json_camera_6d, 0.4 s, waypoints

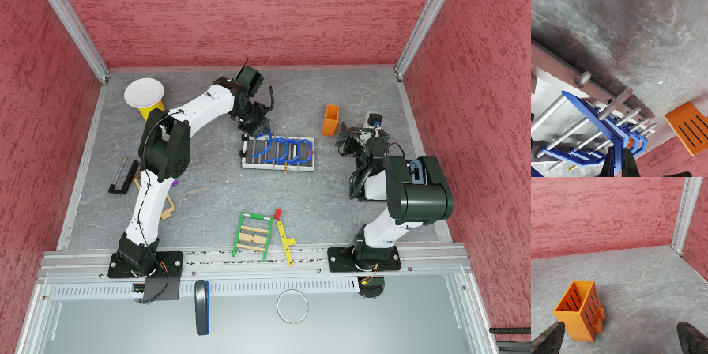R 288 -154 970, 5 -80 60, 100 9 4, 99. L 4 -149 1027, 49 35 80, 55 -84 3, 6. Camera 917, 0 -46 -89
{"right": {"position": [0.288, -0.154, 0.970], "rotation": [0.085, -0.599, -0.796, 0.995, 0.089, 0.039], "gripper": 0.099}, "left": {"position": [0.004, -0.149, 1.027], "rotation": [-0.678, -0.422, 0.601, 0.546, -0.837, 0.028], "gripper": 0.006}}

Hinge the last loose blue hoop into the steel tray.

{"right": {"position": [0.288, -0.154, 0.970], "rotation": [0.085, -0.599, -0.796, 0.995, 0.090, 0.039], "gripper": 0.099}, "left": {"position": [0.006, -0.142, 1.033], "rotation": [-0.718, -0.508, 0.476, 0.606, -0.792, 0.069], "gripper": 0.000}}
